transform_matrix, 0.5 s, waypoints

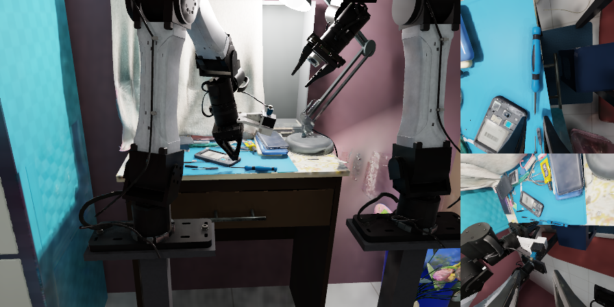R 334 -96 235, 3 63 -78, -25 -75 -62, 41. L 309 67 49, 11 -21 -97, -98 15 -14, 22. Camera -531 137 380, 93 -7 -37, -7 -100 1
right matrix: 0.968 -0.249 0.029 0.334 -0.211 -0.748 0.629 -0.096 -0.135 -0.615 -0.777 0.235; gripper: 0.041
left matrix: -0.179 -0.978 0.107 0.309 -0.965 0.153 -0.213 0.067 0.192 -0.141 -0.971 0.049; gripper: 0.022

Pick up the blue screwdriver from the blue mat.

right matrix: 0.964 -0.266 -0.001 0.330 -0.202 -0.732 0.650 -0.090 -0.174 -0.627 -0.760 0.233; gripper: 0.040
left matrix: -0.199 -0.976 0.085 0.305 -0.956 0.174 -0.236 0.061 0.215 -0.128 -0.968 0.048
